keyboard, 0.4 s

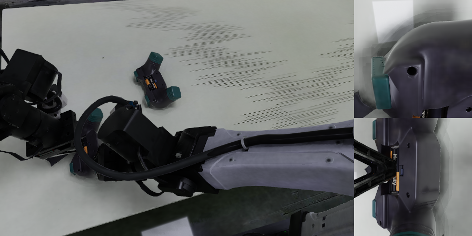R -79 501 177, -59 77 24, 80 53 27, 37. L -147 526 220, 36 92 13, 89 -39 26, 12. Camera 562, 12 86 50, 99 -14 0

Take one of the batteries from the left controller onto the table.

R> x7 L> w1 x12
